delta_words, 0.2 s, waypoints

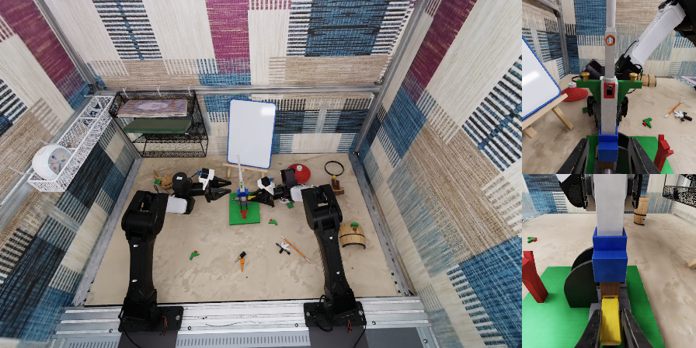R -42 868 559, -98 18 -8, -8 1 100, 16. L -144 775 552, 100 -3 6, 6 -1 -100, 37. Camera 902, -1 78 62, 100 1 0

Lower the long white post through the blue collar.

R tipaway 0 open 13 L right 0 tipaway 0 open 1
